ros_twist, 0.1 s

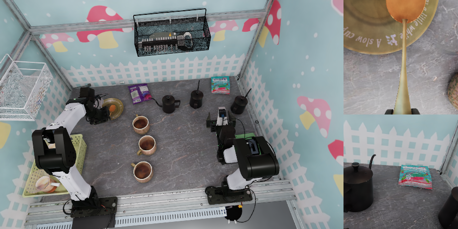R 363 -318 141, 99 -11 -10, -9 -99 15, 94. L 412 266 98, 28 -23 -93, 13 -95 27, 16. Camera -137 -48 933, 55 -3 -84, -8 -100 -2

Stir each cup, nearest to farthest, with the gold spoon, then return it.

right_twist: {linear: {x: 0.000, y: 0.000, z: 0.000}, angular: {x: 0.00, y: 0.00, z: 0.00}}
right_gripper: {position: 0.094}
left_twist: {linear: {x: 0.017, y: 0.081, z: -0.072}, angular: {x: 0.35, y: -0.43, z: -0.45}}
left_gripper: {position: 0.000}
